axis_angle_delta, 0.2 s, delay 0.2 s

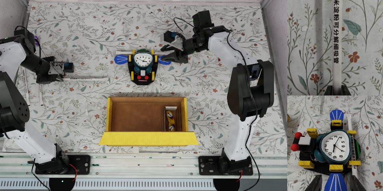R 423 -74 95, 1 83 -56, 100 -1 0, 40. L 335 341 51, 0 -34 -94, -100 0 1, 10. Camera -6 11 867, 31 -1 -95, 1 -100 1

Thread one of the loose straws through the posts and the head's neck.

right position: 0.0 0.0 -0.2; rotation: -0.20 0.98 -0.01 0.3; gripper: 4.0
left position: 0.7 -0.1 -0.4; rotation: -0.13 -0.88 -0.45 0.9; gripper: 0.7
